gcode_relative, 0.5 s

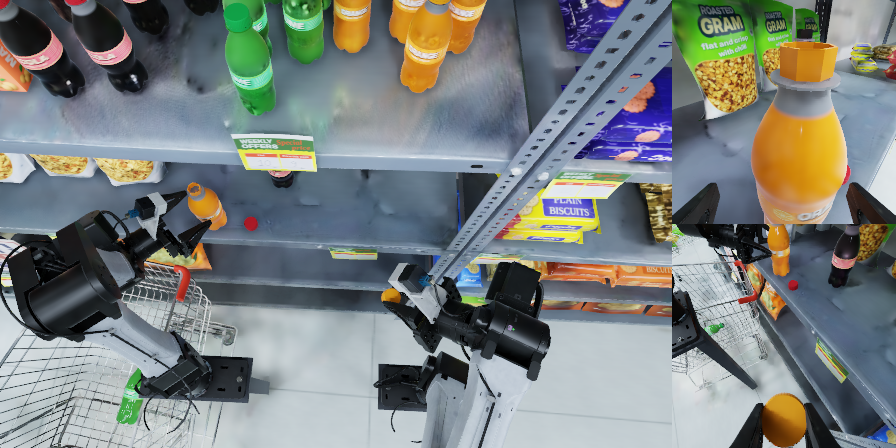R 130 -133 200, 39 73 -56, 86 -51 -6, 28. L 322 266 81, 70 -71 -11, -71 -70 0, 86. Camera -29 -44 910, 37 2 -93, 4 -100 0

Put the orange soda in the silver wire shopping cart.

T1 G91 G1 X0.4 Y-0.2 Z0.0 A0.0 B-0.1 C-0.1 S15.8
T2 G91 G1 X0.6 Y-5.2 Z-5.0 A-0.9 B1.0 C-0.3 S45.8
